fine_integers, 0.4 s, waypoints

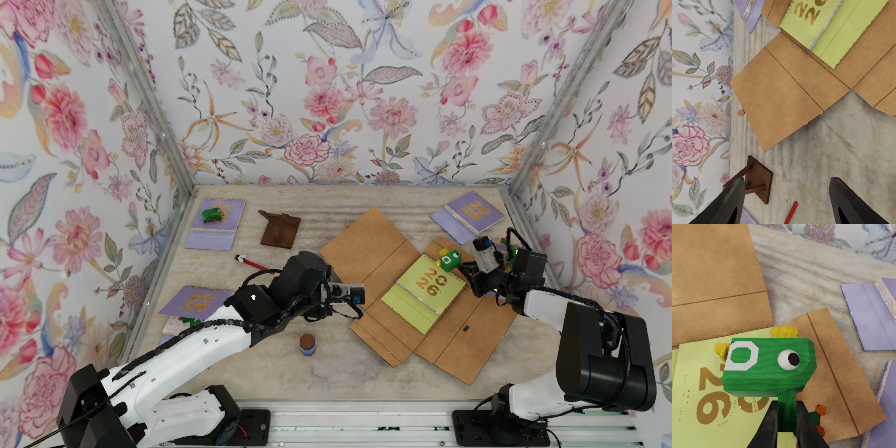R 369 -290 87, 72 45 -54, 53 -85 0, 11. L 253 75 203, 63 -43 -65, -73 -3 -69, 59. Camera -136 65 878, 64 -1 -77, 0 -100 1
36903,-29045,8693,-24480,-7037,-13408,1144,25258,7512,20279,-17421,20225,-11912,5893

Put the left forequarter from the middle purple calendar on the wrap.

32138,-26413,7379,-22515,-9571,-12733,0,23925,13611,21571,-20172,18214,-12449,5964
